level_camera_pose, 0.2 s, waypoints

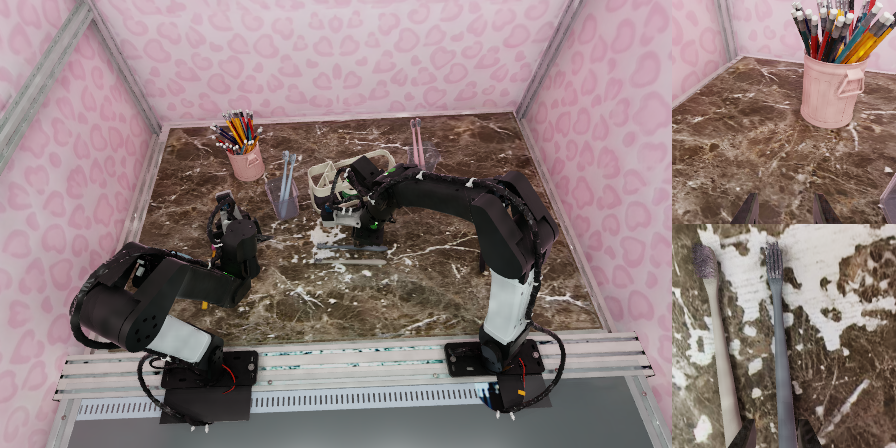R 36 798 457, -30 95 1, 13 3 99, 23. L -265 740 501, -34 23 91, 94 1 35, 31. Camera 847, -2 85 53, 100 2 0
R509699364470595501513503599023 L434685375466523591594501535031

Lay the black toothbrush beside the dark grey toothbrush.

R519689365473596509537502593024 L434685375466523591594501535030
